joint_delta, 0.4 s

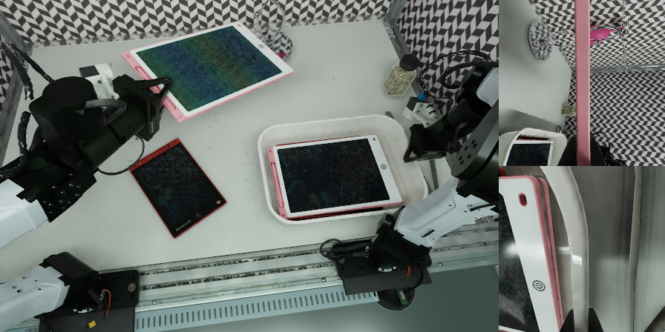R joints -38 90 57 -63 -10 -39, 198 -420 62, 2 22 -98, -1 -98 -22, 7. L joints -37 56 39 6 -1 -81, 290 89 274, 78 -58 -22, 9 -24 97, 6. Camera -109 -5 704, 46 -6 -89, -13 -99 0

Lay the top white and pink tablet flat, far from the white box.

R497508482487514499493 L604495461491467480494
